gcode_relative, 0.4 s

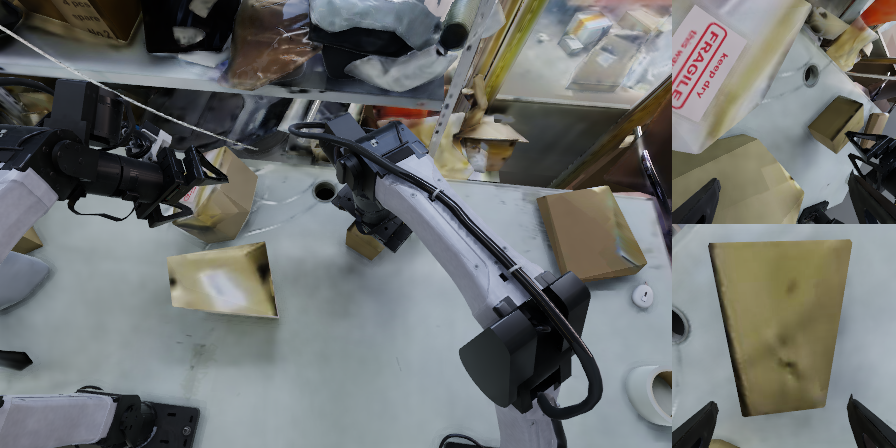R 372 -58 120, 13 -11 -99, -58 -81 1, 92. L 357 232 194, 32 -49 -81, 39 -71 58, 91. Camera 99 -20 700, 41 5 -91, 11 -99 0

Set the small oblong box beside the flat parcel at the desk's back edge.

T1 G91 G1 X-0.3 Y-0.3 Z0.5
T2 G91 G1 X9.0 Y51.2 Z-9.2 A-6.2 B2.8 C9.1 S86.4
